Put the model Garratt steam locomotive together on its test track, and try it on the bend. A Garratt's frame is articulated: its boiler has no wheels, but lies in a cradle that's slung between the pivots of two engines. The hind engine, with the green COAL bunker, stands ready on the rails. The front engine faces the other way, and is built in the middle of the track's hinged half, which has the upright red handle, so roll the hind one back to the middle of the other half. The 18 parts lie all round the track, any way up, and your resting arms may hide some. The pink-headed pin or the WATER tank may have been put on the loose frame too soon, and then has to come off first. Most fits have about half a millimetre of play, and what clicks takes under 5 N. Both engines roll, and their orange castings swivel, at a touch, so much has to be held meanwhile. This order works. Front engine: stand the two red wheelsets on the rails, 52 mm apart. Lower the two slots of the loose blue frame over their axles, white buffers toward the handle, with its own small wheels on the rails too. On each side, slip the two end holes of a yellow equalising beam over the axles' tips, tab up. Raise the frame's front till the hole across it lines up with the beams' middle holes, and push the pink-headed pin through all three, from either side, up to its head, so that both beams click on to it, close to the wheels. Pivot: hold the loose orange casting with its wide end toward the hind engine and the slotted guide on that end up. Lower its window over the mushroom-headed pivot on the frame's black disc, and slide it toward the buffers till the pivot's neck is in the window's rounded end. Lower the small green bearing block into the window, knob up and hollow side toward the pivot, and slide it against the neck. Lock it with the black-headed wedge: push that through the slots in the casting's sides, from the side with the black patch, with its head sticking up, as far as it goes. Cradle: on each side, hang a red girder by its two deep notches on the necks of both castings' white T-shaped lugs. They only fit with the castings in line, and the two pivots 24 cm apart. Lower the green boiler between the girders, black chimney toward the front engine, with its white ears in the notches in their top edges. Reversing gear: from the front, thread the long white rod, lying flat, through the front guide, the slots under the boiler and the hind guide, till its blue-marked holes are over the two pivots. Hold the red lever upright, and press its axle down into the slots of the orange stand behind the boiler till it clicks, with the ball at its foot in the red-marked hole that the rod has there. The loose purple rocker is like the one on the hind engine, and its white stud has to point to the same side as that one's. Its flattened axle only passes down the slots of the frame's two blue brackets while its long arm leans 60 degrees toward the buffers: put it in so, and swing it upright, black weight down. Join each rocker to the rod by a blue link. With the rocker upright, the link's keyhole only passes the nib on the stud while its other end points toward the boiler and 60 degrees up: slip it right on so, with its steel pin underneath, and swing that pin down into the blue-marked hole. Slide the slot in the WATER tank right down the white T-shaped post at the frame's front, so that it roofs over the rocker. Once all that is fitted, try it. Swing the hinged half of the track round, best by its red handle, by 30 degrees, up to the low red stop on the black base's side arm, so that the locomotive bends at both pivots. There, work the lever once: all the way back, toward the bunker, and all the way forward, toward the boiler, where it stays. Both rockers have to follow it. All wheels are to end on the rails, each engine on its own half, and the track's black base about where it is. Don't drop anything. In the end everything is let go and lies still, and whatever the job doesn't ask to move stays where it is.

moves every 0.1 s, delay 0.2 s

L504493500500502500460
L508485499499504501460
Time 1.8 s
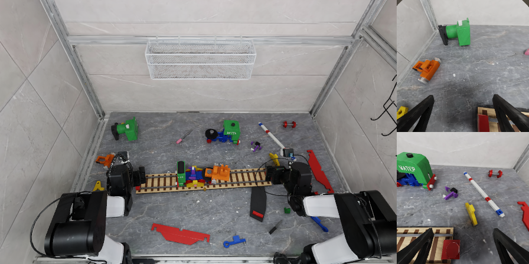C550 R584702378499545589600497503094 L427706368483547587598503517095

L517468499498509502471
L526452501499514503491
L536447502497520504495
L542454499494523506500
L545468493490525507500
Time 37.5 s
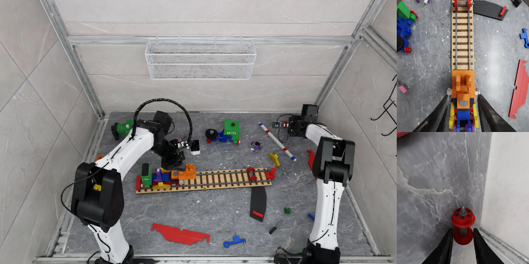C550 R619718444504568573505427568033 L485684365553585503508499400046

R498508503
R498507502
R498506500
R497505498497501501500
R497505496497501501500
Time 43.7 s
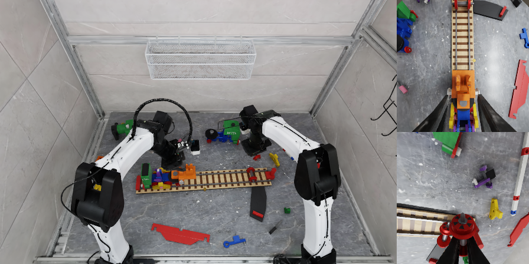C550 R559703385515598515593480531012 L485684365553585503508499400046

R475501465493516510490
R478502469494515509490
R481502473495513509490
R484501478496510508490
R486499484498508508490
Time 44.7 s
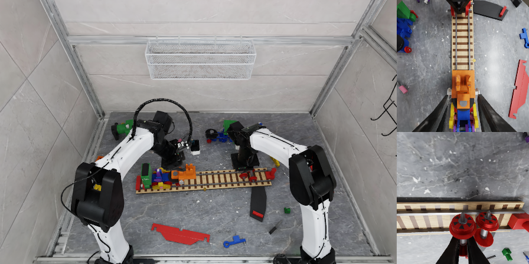C550 R548713371508600502599492508012 L485684365553585503508499400046

R494495490499502504490
R495496490499501504490
R496493492499501504490
R496492492499500504490
R497490493499500503490
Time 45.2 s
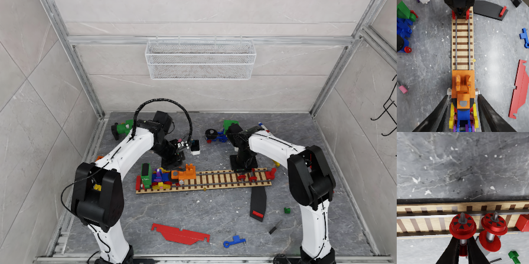C550 R547716370507600502600493505012 L485684365553585503508499400046

R497490492499500503490
R498490492499500503490
R498490492499500503490
R498490493
R498491495
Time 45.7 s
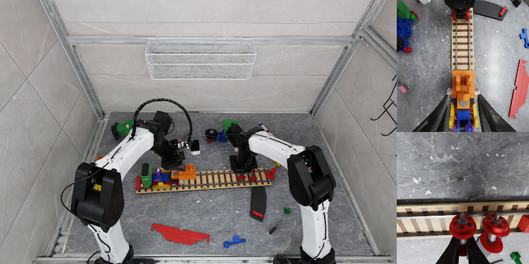C550 R546715370506600502600494505012 L485684365553585503508499400046

R500495495
R501500495
R502502497
R501502498
hold
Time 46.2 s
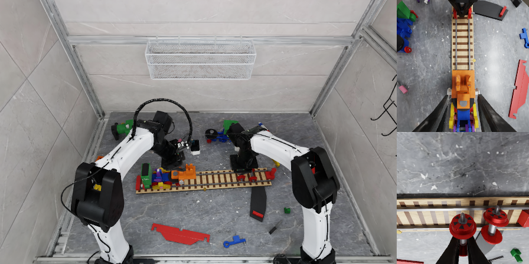C550 R546713368503600502600496505012 L485684365553585503508499400046

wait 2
R501503501
R501506502
R502508502
R501508502
R501507503
R500505505
R500504505
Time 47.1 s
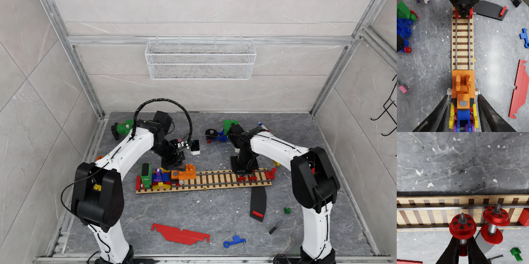C550 R546714367504600501600496505012 L485684365553585503508499400046

R500504505
R500504505
R500504504
R499504502
R500504501
R500504500
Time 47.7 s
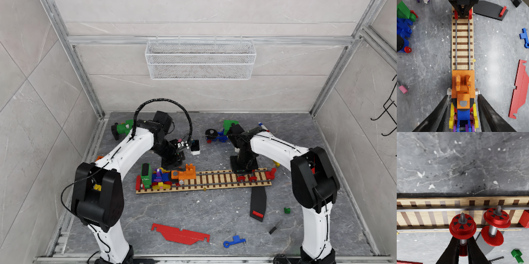C550 R546714368503600502600497505012 L485684365553585503508499400046

R501504500
R500504499
R501503499
hold
hold
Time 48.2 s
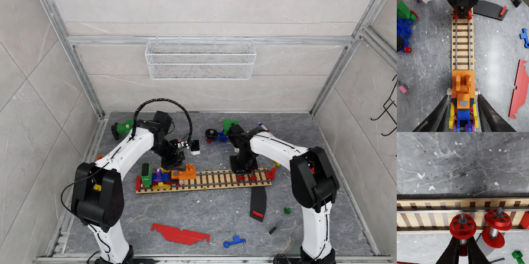C550 R546715368504600502600496505012 L485684365553585503508499400046

hold
R500502501
R499503502
R500505501
R500507500
R500504500
R501503500
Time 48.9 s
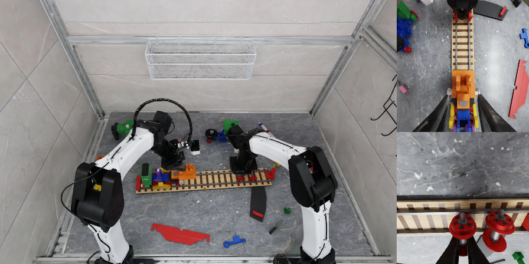C550 R545716369504600502600496505012 L485684365553585503508499400046

hold
hold
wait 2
R501501499499500500522
R501501499499500500522
R501501499499500500518
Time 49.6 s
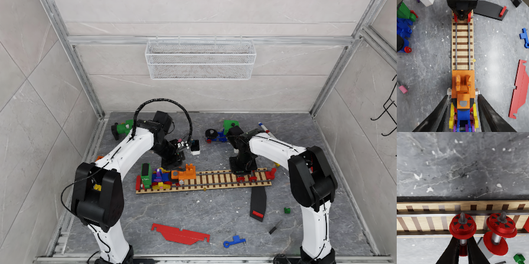C550 R545717369503600502600496505015 L485684365553585503508499400046

hold
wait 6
R499496499
R499493499
R499488499
R498482501
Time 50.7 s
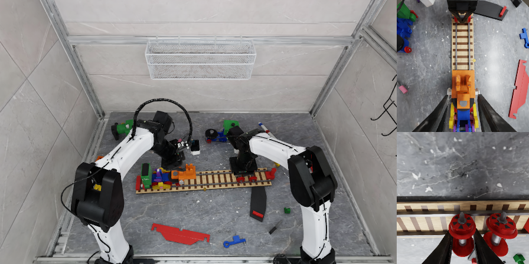C550 R546717368504600501600496505032 L485684365553585503508499400046

R496474503
R495468504
R496469503503500501500
R497471501
R498473501503500501500
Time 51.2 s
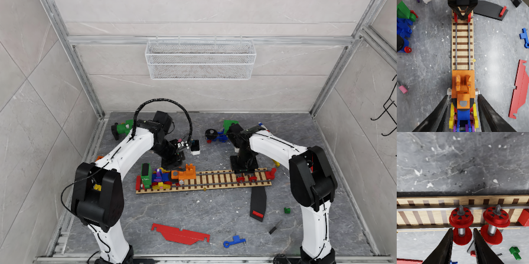C550 R546713368505600499600495505033 L485684365553585503508499400046

R497473503504500502500
R497475505505500502500
R496477505505500502500
R496479505505500502500
R496479506505500502500
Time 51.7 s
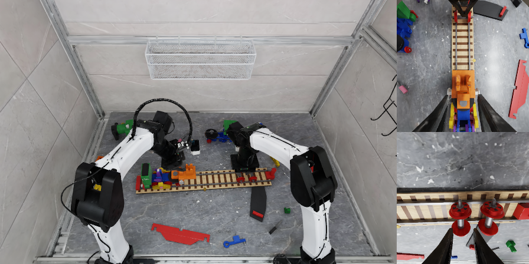C550 R547711367506600496600494505033 L485684365553585503508499400046

R496480506505500503500
R496480506506500503500
R496483505505500502500
R497487503504500502500
R498493502
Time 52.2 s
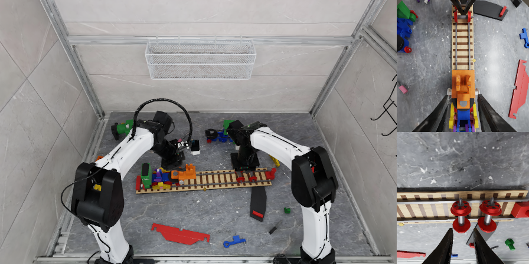C550 R546707368504600499600496505033 L485684365553585503508499400046

hold
R500502500
R500502500
R500502500
R500502500
R500502500
R500502500
R500502500
R500502500
R500502500
R500502500
R500502500
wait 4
R499501504502500500540
R498501508505500500540
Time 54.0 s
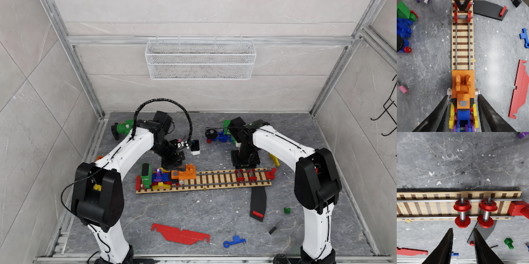C550 R546705368503600501600497505033 L485684365553585503508499400046

R498500515510501500540
R498500520514502500522
R499498527519502500512
R498492534525503501500
R497486541529503502500
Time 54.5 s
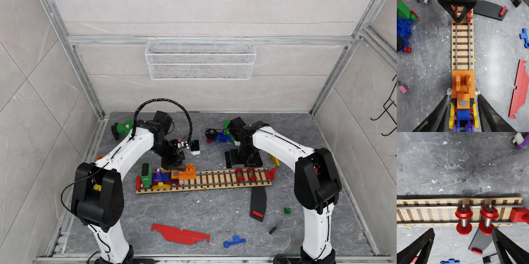C550 R545707373503600509600497504092 L485684365553585503508499400046

R496483545532503502500
R495482545531503502500
R495483543529504502500
R495482544530504502500
R495480546532504502500
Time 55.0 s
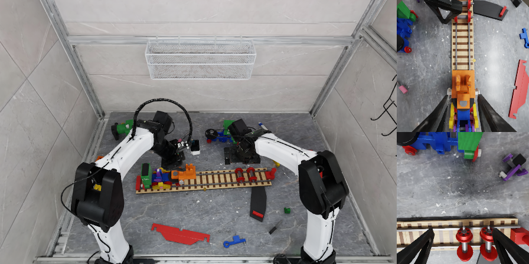C550 R544707385501593536600498501092 L485684365553585503508499400046

R495477548534504503500
R494473550535504503500
R495471549535504503500
R497472545532504503500
R498477539528503502500
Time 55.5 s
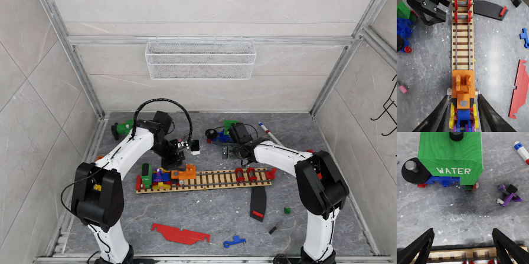C550 R543705398501578562600502497092 L485684365553585503508499400046

R499482530521503501500
R500487525518503500500
R501492521515503499500
R502495519514503499500
R502496518513502499500
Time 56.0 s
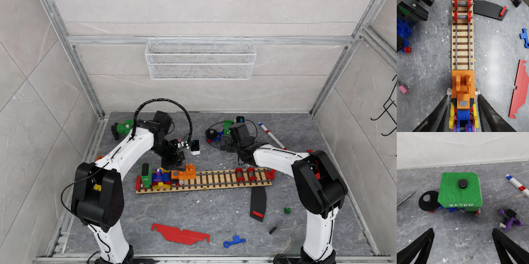C550 R541699407499563578600506496092 L485684365553585503508499400046

R502496514511502499500
R502495514511502500500
R501494514511502500500
R502495514511503500500
R503497511509503499500
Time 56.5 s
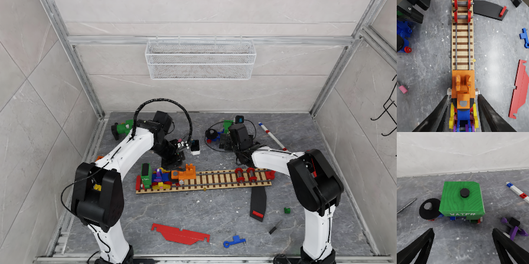C550 R540699411499556583600507497092 L485684365553585503508499400046

R503497508507502499500
R503497506506502499500
R503497505505502499500
R504498505505502499500
R504498505505502499500
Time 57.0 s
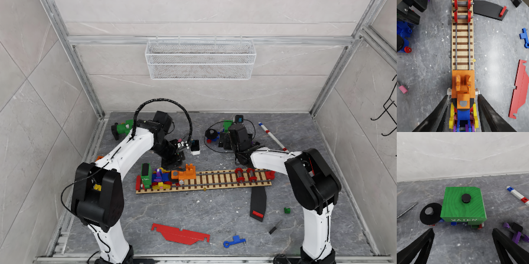C550 R540698412499553585600507496092 L485684365553585503508499400046

R503499504504502499500
R502498503503501500500
R501497502
R500497501
hold
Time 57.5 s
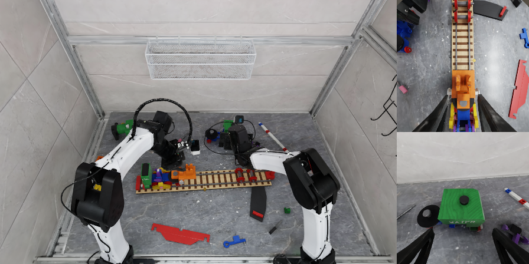C550 R541698413501550587600506495092 L485684365553585503508499400046

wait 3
R500501502
R499502504
R499505510499499500500
R499507515
R498503516
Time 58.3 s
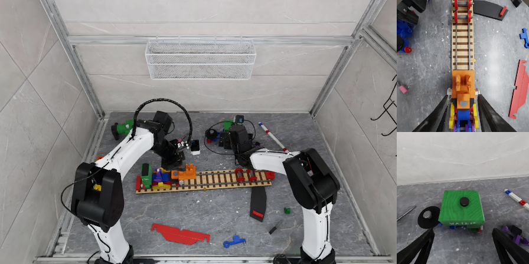C550 R541699414501550587600506495092 L485684365553585503508499400046

R496498516
R494494515502498502500
R493494514502497502500
R494496514502498502500
R494497514502498502500
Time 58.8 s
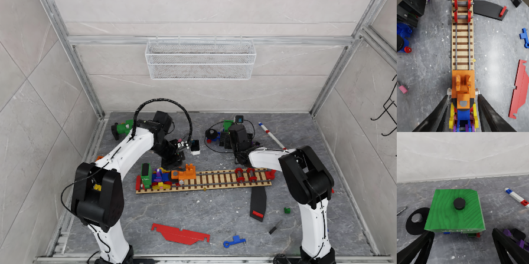C550 R542703418503551586600504494092 L485684365553585503508499400046

R493496515502498502500
R493494514502498503500
R494492512502498503500
R494491510502498503500
R494491508502498502500
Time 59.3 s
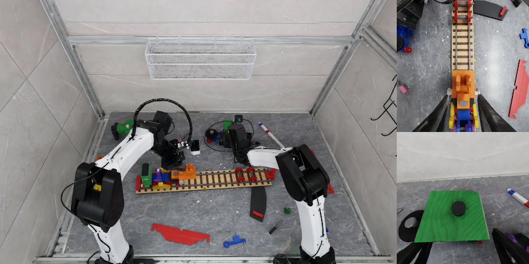C550 R542705420504551586600504493093 L485684365553585503508499400046

R493492507502498502500
R493492507502498502500
R493492507502498502500
R494493506501498502500
R496496503
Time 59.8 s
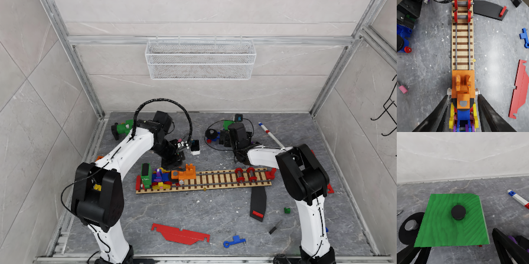C550 R542704421503550586600505494093 L485684365553585503508499400046

R498499501
R500502499
R501502499
R501502499
R501502499
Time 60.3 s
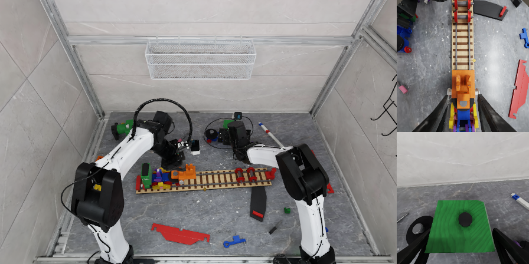C550 R540702422501549587600507496093 L485684365553585503508499400046

R501502499
R501502499
R501502499
R501502499
R501502499
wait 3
R500500500500500500477
R499500499500500500477
R499500499500500500488
R499500500500500500495
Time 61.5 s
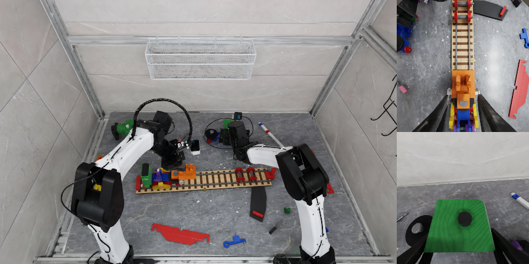C550 R541702422501550587600506495076 L485684365553585503508499400046

R499500499500500500495
R499500499500500500495
R500500499500500500489
R501499499499500500490
R502495499
R503491499
R502486499
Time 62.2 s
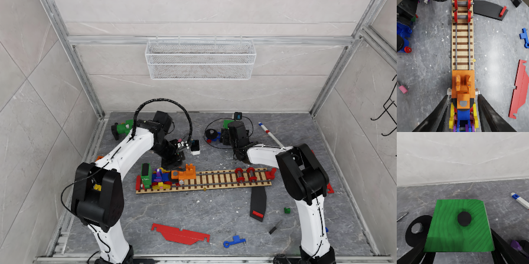C550 R541702422501550587600506495076 L485684365553585503508499400046

R502482500500500500490
R502482500
R502483500
R502483500
R502483500
R502483500
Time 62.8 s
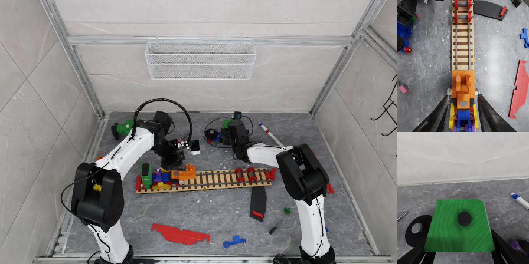C550 R541702422501551586600505495076 L485684365553585503508499400046

R502483500
R502483500
R502484501
R500484502503500501490
R497485502504500502490
